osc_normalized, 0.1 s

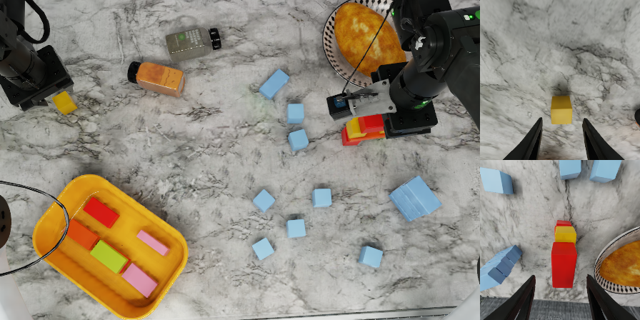R 376 -257 120, 0 0 -100, 100 8 0, 61. L 480 322 52, 6 -1 -100, 47 -88 4, 49. Camera 152 -3 749, 25 -1 -97, -6 -100 0

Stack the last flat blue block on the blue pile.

[0.072, 0.064, 0.045, 0.031, -0.055, -0.074, -0.66, 0.000, 0.000, 0.000, 0.000, 0.000, 0.000, -0.06]
